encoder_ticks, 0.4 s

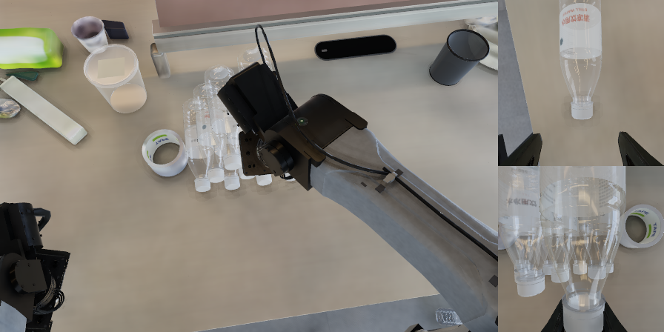R joints 31 97 86 -57 13 29, 355 -61 169, 42 -1 -91, -1 -100 1, 30. L joints 14 69 44 -56 -22 -62, 190 344 94, 7 40 -91, 98 -19 -1, 74. Camera 101 10 700, 40 -6 -91, -14 -99 0
2398,3156,3021,1398,2196,2374,30,2210,2829,2553,1416,1797,1338,74

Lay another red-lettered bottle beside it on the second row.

2398,3166,2979,1452,2198,2375,15,2216,2858,2491,1512,1798,1343,74
